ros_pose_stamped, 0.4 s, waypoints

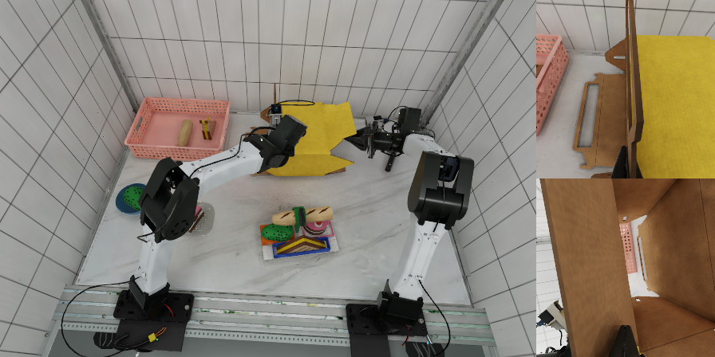R 510 -222 147, 34 90 -28, -16 -23 -96, 0. L 466 5 173, 82 4 -58, 7 -100 3, 2. Camera -145 0 856, 56 3 -83, 5 -100 1
right_pose: {position: {x: 0.5099, y: -0.2217, z: 0.1473}, orientation: {x: -0.780, y: 0.171, z: -0.089, w: 0.595}}
right_gripper: {position: 0.0000}
left_pose: {position: {x: 0.4662, y: 0.0052, z: 0.1729}, orientation: {x: -0.887, y: -0.037, z: -0.460, w: 0.001}}
left_gripper: {position: 0.0025}

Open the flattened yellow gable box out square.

right_pose: {position: {x: 0.4926, y: -0.2727, z: 0.1673}, orientation: {x: -0.775, y: 0.147, z: -0.119, w: 0.603}}
left_pose: {position: {x: 0.4643, y: 0.0031, z: 0.1749}, orientation: {x: -0.886, y: -0.019, z: -0.463, w: 0.005}}
left_gripper: {position: 0.0000}
